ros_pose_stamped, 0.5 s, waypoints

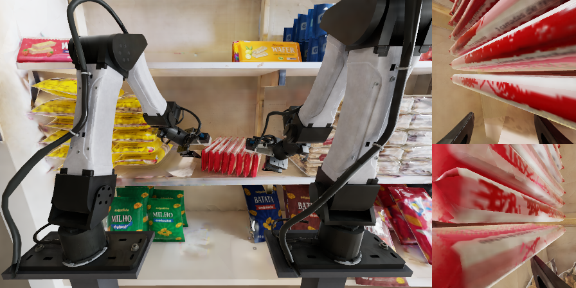R 351 -190 50, 75 28 -60, 66 -22 72, 65. L 451 53 62, 48 -65 -59, -63 22 -75, 66. Camera -266 -9 298, 96 0 -29, 0 -100 -1
right_pose: {position: {x: 0.3514, y: -0.1899, z: 0.0504}, orientation: {x: 0.659, y: 0.604, z: 0.417, w: 0.166}}
right_gripper: {position: 0.0649}
left_pose: {position: {x: 0.4514, y: 0.0530, z: 0.0620}, orientation: {x: -0.437, y: 0.778, z: -0.448, w: 0.056}}
left_gripper: {position: 0.0655}

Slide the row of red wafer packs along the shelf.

right_pose: {position: {x: 0.3842, y: -0.1735, z: 0.0500}, orientation: {x: 0.635, y: 0.606, z: 0.455, w: 0.152}}
right_gripper: {position: 0.0643}
left_pose: {position: {x: 0.4551, y: 0.0223, z: 0.0494}, orientation: {x: -0.414, y: 0.782, z: -0.466, w: 0.022}}
left_gripper: {position: 0.0645}
